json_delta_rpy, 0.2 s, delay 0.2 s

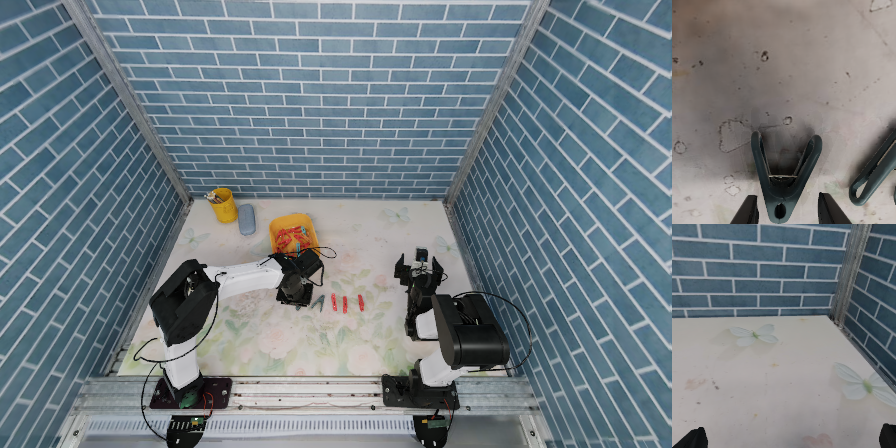R 359 -341 128, 97 -22 -13, -20 -97 11, 92. L 256 41 29, 11 -6 -99, -15 -99 5, 34. Camera -127 -67 879, 64 -1 -77, 0 -100 1

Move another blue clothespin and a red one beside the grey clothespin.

{"left": {"position": {"x": 43.0, "y": 4.9, "z": 26.2}, "rotation": {"roll": -0.6, "pitch": -1.5, "yaw": 0.5}, "grip": 0.29}}
